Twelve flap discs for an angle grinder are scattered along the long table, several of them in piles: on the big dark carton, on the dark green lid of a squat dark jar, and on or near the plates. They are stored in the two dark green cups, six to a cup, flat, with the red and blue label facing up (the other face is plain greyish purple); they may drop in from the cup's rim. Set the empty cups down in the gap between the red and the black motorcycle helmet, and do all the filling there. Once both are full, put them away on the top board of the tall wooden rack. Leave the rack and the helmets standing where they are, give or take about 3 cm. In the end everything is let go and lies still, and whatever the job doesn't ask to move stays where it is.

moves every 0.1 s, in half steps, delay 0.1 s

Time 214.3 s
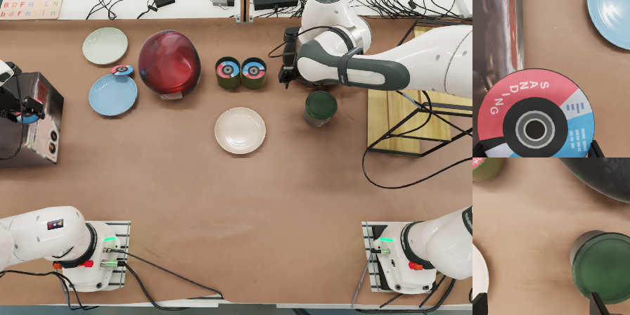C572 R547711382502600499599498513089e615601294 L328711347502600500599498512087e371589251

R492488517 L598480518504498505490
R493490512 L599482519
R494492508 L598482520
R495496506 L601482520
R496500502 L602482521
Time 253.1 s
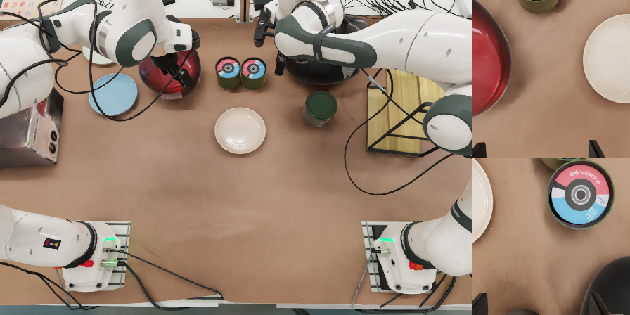C572 R531712404500600503511497599089e606619313 L442694372505600502577498436088e385592270

R481540538494446498500 L392464427499496507500
R482544537496446499500 L391466428499496507500
R483546535494446501500 L391468428498496506500
R482552537493452499500 L402486434498496506500
R481560541493458499500 L413504440499494504500
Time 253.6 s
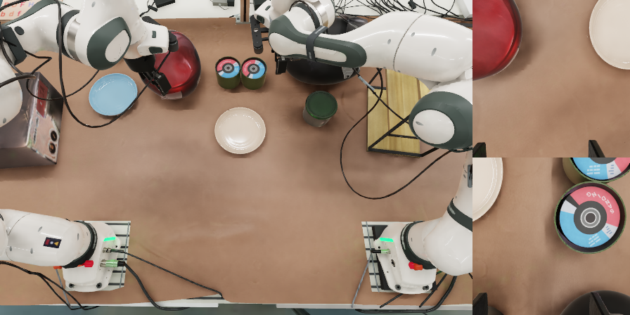C572 R528717409500600502479498598089e604626318 L428687362502600499577498436088e382590258

R481566541496472499500 L434514454502494504500
R482568539496484499500 L451516465502494504500
R484564533496490499500 L463512476
R484556531496494499500 L469508484
R486544525496494499500 L471506485
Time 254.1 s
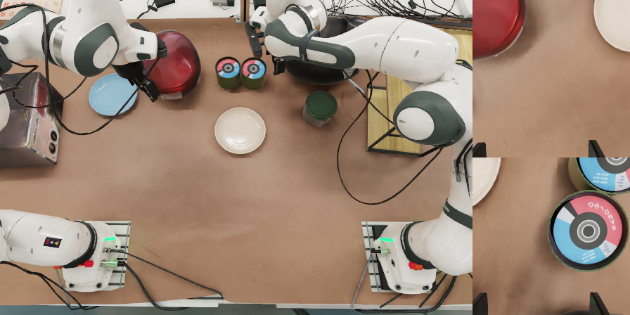C572 R526725413500600502472498596089e602633321 L425688359501600498577498436088e381589253

R488538519496496499500 L471506485
R493536515496496499500 L473506486
R495536514497496498500 L479504491
R497538513497496498500 L488504496
R497540513497496498500 L496502499
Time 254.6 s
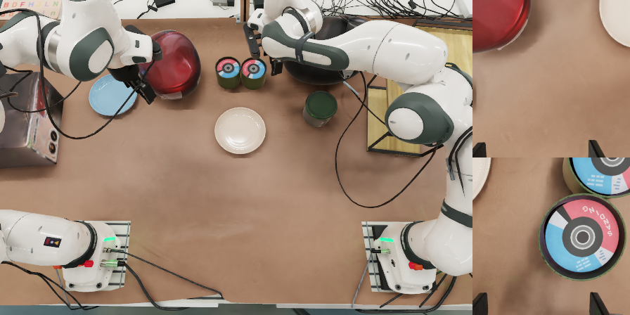C572 R525729414499600502472498596089e600638323 L421688357500600500578500438088e380589250

R497538513497496498500
R497532513 L504502505
R497528513 L504502505
R499524512 L504502505
R500522510 L504502505
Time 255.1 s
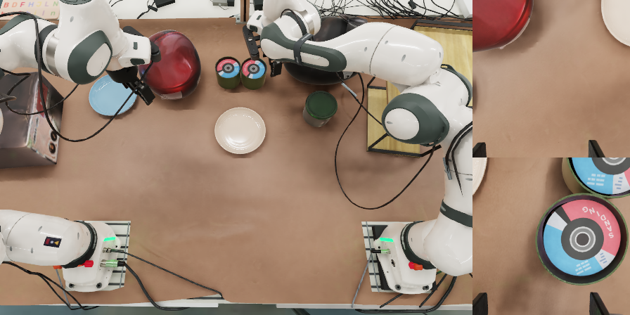C572 R524730415499600501472498596089e599640324 L421688357500600500578500438088e380589249

R500522510497496498500 L504502505
R501522508497496498500 L504502505
R498520509 L504502505
R496510512 L504502505
R496498512 L504502505
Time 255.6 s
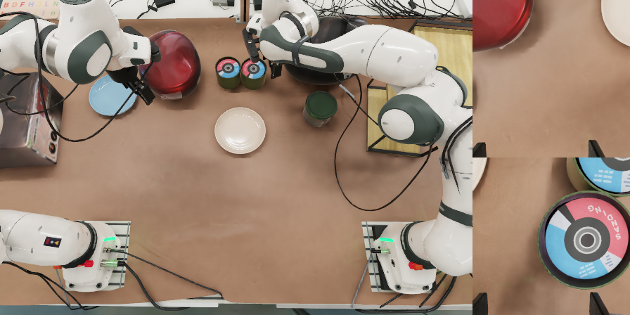C572 R525735415501600500470501595089e599642325 L421688357500600500578500438088e380589249

R495488509 L504502505
R498486503 L504502505
R498488499 L502500504
R501496496 L503498502
R502500494
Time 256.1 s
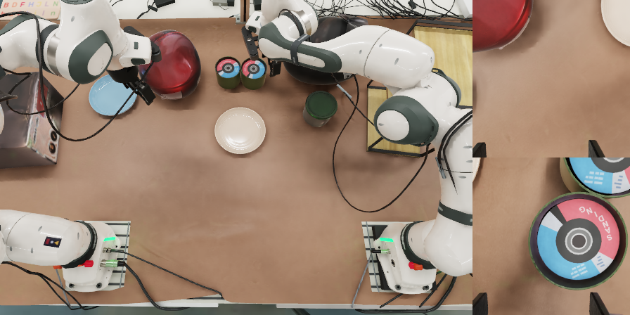C572 R524733416500600500470500595089e598644325 L421689357500600500578500438088e380589249

R504500495
R504500495
R504500495
R504500495
R504500495
R504500495
R504498498
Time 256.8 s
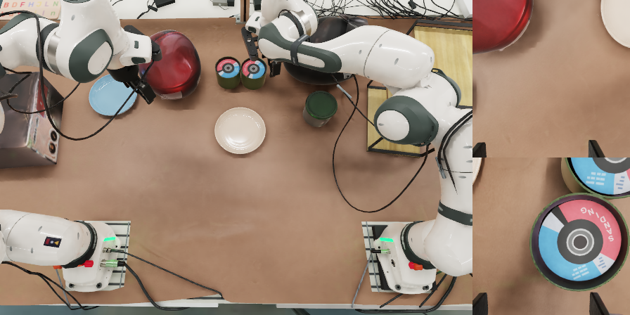C572 R524734416500600500470500595089e598644325 L421689358500600500578500438088e380589250

R503496500
R503494500
R503494500
R503496500
hold
hold
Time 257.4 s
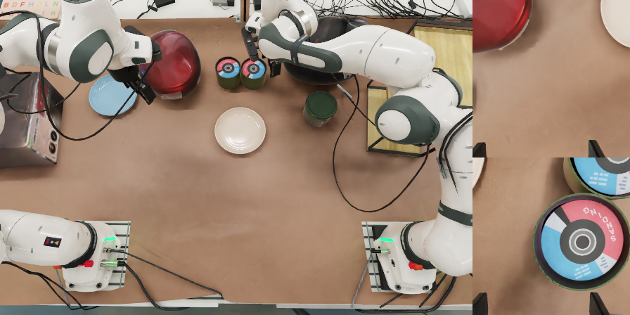C572 R524733415501600500470500595089e598644325 L421689357500600500579500438088e380589250

hold
R499502504
R498502503
R496500502
R496500502
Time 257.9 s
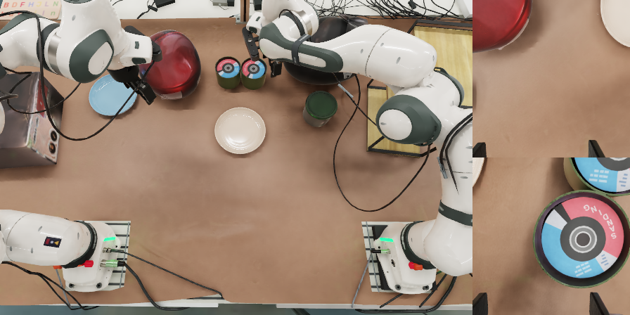C572 R524733416501600500470500595089e598643325 L422689357500600500579500438088e380589250

hold
hold
R477506487500500500460
R456512471500500500460
R442518470500500500460
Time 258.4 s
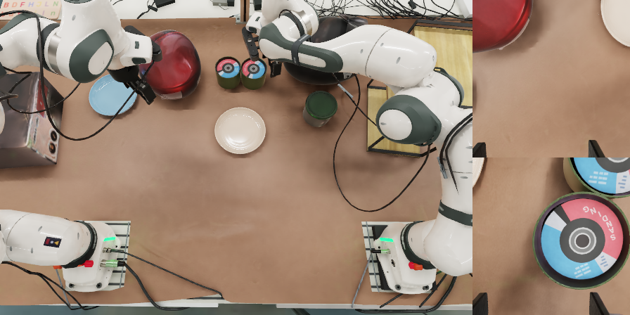C572 R523733415500600500469500595073e598643325 L421689357500600500578500438088e380589250

R437522474500500500460
R448526485501502498473
R460530499501502498481
R475536509501502498494
R485540513
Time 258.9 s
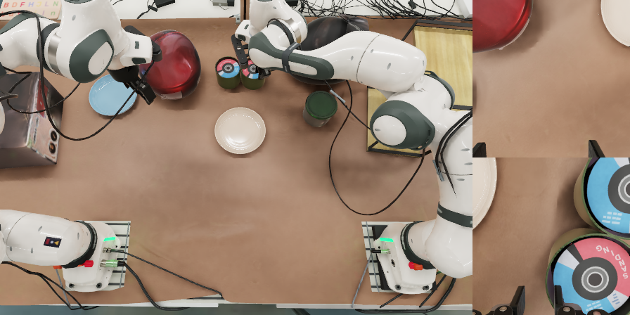C572 R515736409500600500469501595029e594645323 L421689357500600500578500438088e380589250

R492542514
R492540514
R492536514
R489532514
R489526514
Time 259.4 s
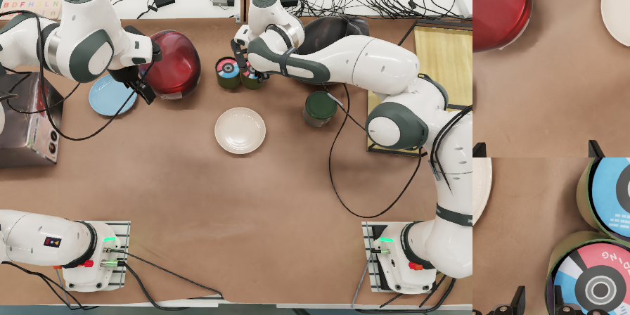C572 R515741409501600499469501595029e594648324 L421689357500600500578500438088e380589250

R490524513
R492520514
R493516512
R493514512
R491514511
